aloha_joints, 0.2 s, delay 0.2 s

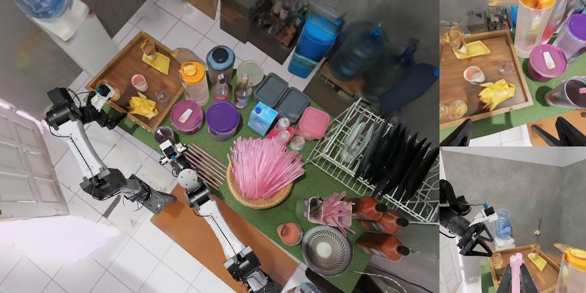R joints 69 121 107 23 0 0, 232 296 387, 35 92 17, 93 -36 0, 10. L joints 67 90 97 -85 47 72, 228 532 289, 72 -16 -67, -19 -98 2, 94. Camera 156 2 1264, 17 12 -98, 58 -81 0
[1.165, 1.564, 1.694, -1.492, 0.813, 1.253, 0.99, 1.207, 2.114, 1.874, 0.406, -0.001, -0.008, 0.11]

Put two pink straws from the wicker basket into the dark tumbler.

[1.165, 1.564, 1.694, -1.492, 0.813, 1.253, 1.00, 1.209, 2.273, 2.044, 0.210, 0.001, -0.005, 0.09]
